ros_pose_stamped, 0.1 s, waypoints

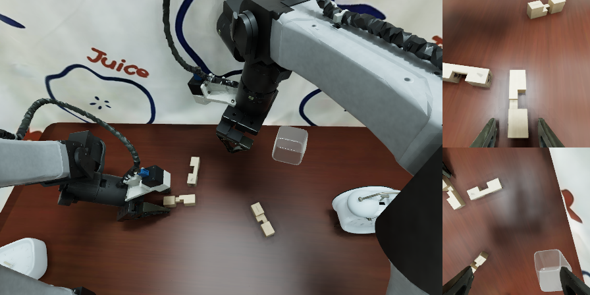R 351 -2 144, 5 16 -99, 94 -35 -1, 93. L 242 160 22, 12 -75 -65, -99 -15 -1, 45. Camera 56 2 552, 52 7 -85, 8 -100 -4
right_pose: {position: {x: 0.3514, y: -0.0018, z: 0.1436}, orientation: {x: -0.820, y: -0.566, z: -0.067, w: 0.053}}
right_gripper: {position: 0.0932}
left_pose: {position: {x: 0.2417, y: 0.1596, z: 0.0217}, orientation: {x: 0.686, y: -0.595, z: 0.320, w: 0.271}}
left_gripper: {position: 0.0451}

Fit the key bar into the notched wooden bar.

right_pose: {position: {x: 0.3514, y: -0.0019, z: 0.1436}, orientation: {x: -0.823, y: -0.562, z: -0.067, w: 0.050}}
left_pose: {position: {x: 0.2419, y: 0.1572, z: 0.0167}, orientation: {x: 0.685, y: -0.594, z: 0.315, w: 0.279}}
left_gripper: {position: 0.0441}
